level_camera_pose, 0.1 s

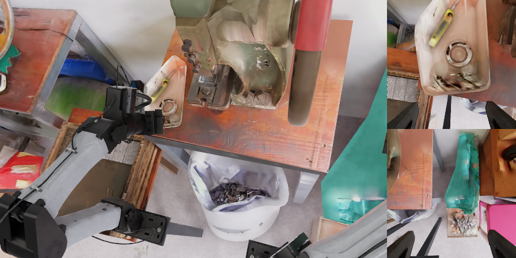R 256 550 172, 14 89 44, 96 -1 -28, 92. L -336 762 352, 4 87 48, 99 1 -10, 83. Camera 870, -24 90 36, 97 25 0
R564637293514589544596499472092 L416690338504587548599501490083

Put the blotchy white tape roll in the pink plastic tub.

done
